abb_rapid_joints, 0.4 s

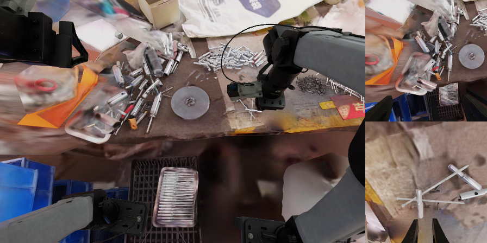R joints 9 112 79 -56 0 -82, 358 -175 34, 2 0 -100, 100 1 2, 20. L joints 13 77 98 -83 6 12, 276 274 301, 48 0 -88, -1 -100 -1, 92. Camera 53 1 545, 40 10 -91, 12 -99 -6
T_ROB_R: MoveAbsJ [8.5,111.9,78.9,-55.7,0.4,-82.0], vmax, fine, tool0;
T_ROB_R: g_MoveTo 19.5;
T_ROB_L: MoveAbsJ [13.2,76.7,97.6,-83.1,6.4,12.3], vmax, fine, tool0;
T_ROB_L: g_MoveTo 92.2;

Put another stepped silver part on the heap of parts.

T_ROB_R: MoveAbsJ [9.3,117.1,78.1,-54.6,0.2,-82.3], vmax, fine, tool0;
T_ROB_R: g_MoveTo 20.4;
